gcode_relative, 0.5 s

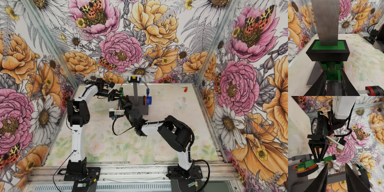R 376 83 232, 85 52 12, -1 -21 98, 40. L 472 103 162, -5 -97 -24, -100 5 0, 32. Camera -140 -58 887, 64 -1 -77, -1 -100 0

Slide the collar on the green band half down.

T1 G91 G1 X1.8 Y-1.7 Z-3.8 A1.1 B1.5 C-0.4 S40.2
T2 G91 G1 X10.5 Y26.9 Z-4.4 A0.6 B-10.0 C3.8 S33.2
